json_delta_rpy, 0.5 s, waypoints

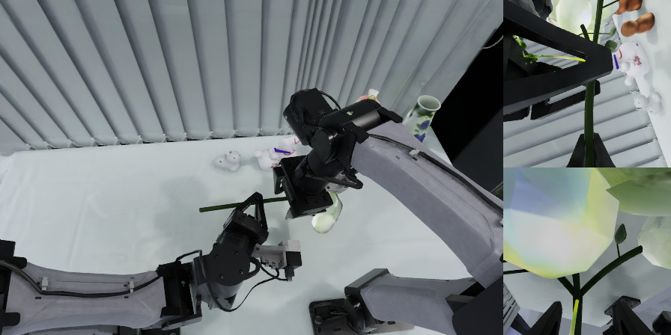R 190 -97 154, 7 31 -95, -96 -23 -14, 54. L 190 -38 174, 89 -43 -10, 6 34 -94, 7. Camera -90 -1 688, 57 -6 -82, -10 -99 0

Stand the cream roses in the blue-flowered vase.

{"right": {"position": {"x": 9.4, "y": 1.2, "z": -3.9}, "rotation": {"roll": 0.3, "pitch": -2.7, "yaw": -1.4}}, "left": {"rotation": {"roll": 0.1, "pitch": 0.1, "yaw": 0.1}, "grip": 0.00}}
